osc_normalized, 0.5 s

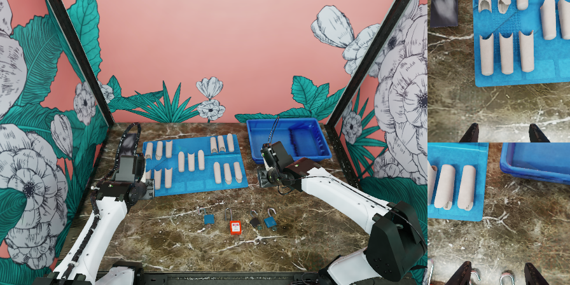R 331 -140 145, 49 8 -87, 16 -99 0, 50. L 281 296 154, 53 3 -85, 5 -100 -1, 48. Camera -119 64 891, 64 -1 -77, -1 -100 1

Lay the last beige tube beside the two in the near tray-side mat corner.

[0.004, -0.001, -0.002, -0.005, -0.003, -0.002, -0.04, 0.000, 0.000, 0.000, 0.000, 0.000, 0.000, 0.00]
